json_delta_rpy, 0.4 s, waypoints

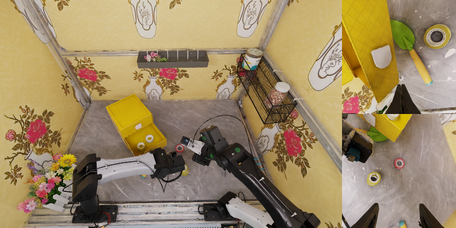R 214 -173 221, 50 32 -80, 84 -42 36, 59. L 203 46 130, 55 33 -77, -70 -32 -64, 0. Camera -131 -62 885, 65 0 -76, -1 -100 -2

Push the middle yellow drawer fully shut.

{"right": {"position": {"x": 0.1, "y": 0.1, "z": 0.1}}, "left": {"position": {"x": 31.3, "y": 26.0, "z": -12.2}, "rotation": {"roll": 6.6, "pitch": -3.0, "yaw": -0.8}}}
